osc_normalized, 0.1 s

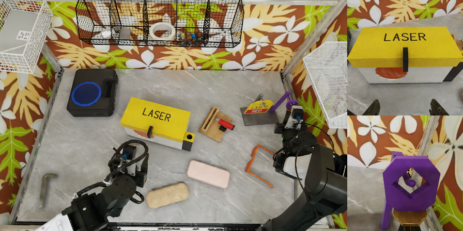R 459 -473 107, 97 -22 -8, -20 -96 22, 7. L 254 104 187, 88 -25 -41, -27 -96 -1, 56. Camera 66 -2 834, 46 -1 -89, 1 -100 1

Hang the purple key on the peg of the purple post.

[0.001, 0.000, 0.002, 0.000, 0.000, 0.000, 1.00, 0.000, 0.000, 0.000, 0.000, 0.000, 0.000, -0.20]
